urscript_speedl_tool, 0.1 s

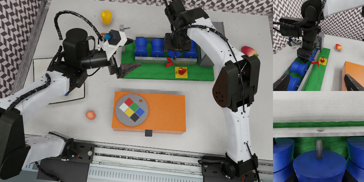R 170 738 454, 1 98 17, 100 -1 -3, 55. L -3 569 334, 94 18 27, 28 -1 -96, 88. Camera 799, 1 94 33, 100 -1 0

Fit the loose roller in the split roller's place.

speedl(in_tool([0.002, -0.002, -0.003, 0.00, 0.00, 0.00]), a=5) # right
rq_move(215) # right
speedl(in_tool([0.000, 0.000, 0.000, 0.00, 0.00, 0.00]), a=5) # left
rq_move(11) # left
